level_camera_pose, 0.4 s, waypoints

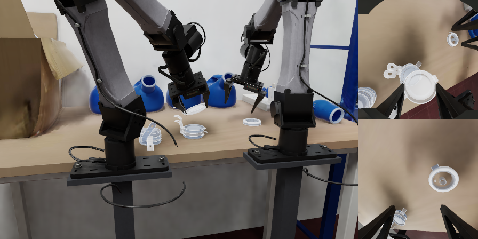R 203 203 935, -24 96 12, 89 27 -36, 90. L 46 182 809, 33 84 44, 94 -35 -3, 61. Camera 276, 0 26 96, 100 0 0
R551551484476596512589527464090 L512546452533584544594465497061

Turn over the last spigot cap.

R561556487500593536598506482090 L510549450503591541600500493050
